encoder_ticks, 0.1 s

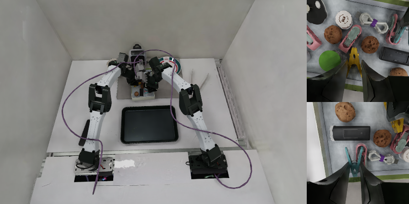R joints 28 146 134 -58 -29 -58, 463 3 50, 2 57 -82, 100 1 3, 18. L joints -16 149 134 -51 39 53, 533 83 41, 14 -68 -72, -97 -23 2, 22. Camera -160 4 969, 50 -2 -87, -3 -100 1
2367,3712,3575,1387,1712,1386,18,1869,3743,3576,1471,2496,2656,22

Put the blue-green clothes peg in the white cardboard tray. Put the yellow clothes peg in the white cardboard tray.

2375,3719,3567,1373,1703,1386,0,1868,3741,3571,1474,2501,2657,0
